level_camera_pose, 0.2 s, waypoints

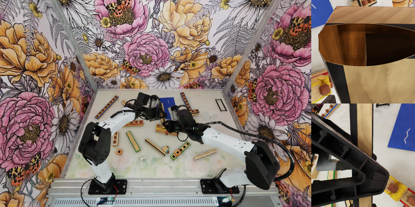R 63 707 430, -64 58 51, 77 47 43, 15. L 49 699 476, 80 58 15, 60 -75 -28, 55. Camera 866, 1 77 64, 100 -1 0
R516677358436558551577547543015 L512675369580558515560425472055

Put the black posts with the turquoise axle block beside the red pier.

R516677358436558551577547543000 L512672369580557518560426470055
